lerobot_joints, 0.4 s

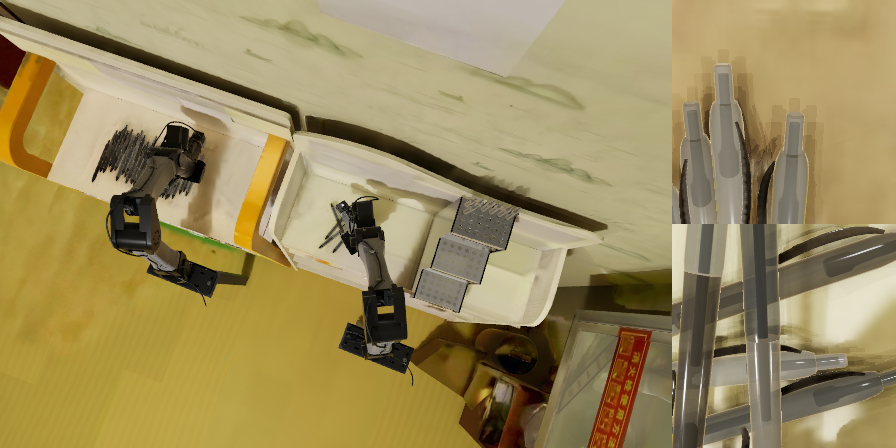R joints 27 104 60 -37 -4 -26, 292 -138 10, 9 14 -99, 80 -60 -2, 32. L joints 17 100 57 -40 3 14, 298 397 14, 11 -1 -99, 4 -100 1, 13. Camera 112 -140 1508, 13 5 -99, 36 -93 0
{"right_j1.pos": 27.5, "right_j2.pos": 104.5, "right_j3.pos": 60.1, "right_j4.pos": -36.8, "right_j5.pos": -4.2, "right_j6.pos": -25.6, "right_grip.pos": 35, "left_j1.pos": 16.8, "left_j2.pos": 100.3, "left_j3.pos": 56.8, "left_j4.pos": -40.0, "left_j5.pos": 3.0, "left_j6.pos": 14.0, "left_grip.pos": 15}

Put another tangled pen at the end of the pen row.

{"right_j1.pos": 27.7, "right_j2.pos": 104.7, "right_j3.pos": 59.7, "right_j4.pos": -36.7, "right_j5.pos": -4.0, "right_j6.pos": -25.6, "right_grip.pos": 34, "left_j1.pos": 16.7, "left_j2.pos": 100.7, "left_j3.pos": 56.5, "left_j4.pos": -38.8, "left_j5.pos": 3.1, "left_j6.pos": 15.3, "left_grip.pos": 0}
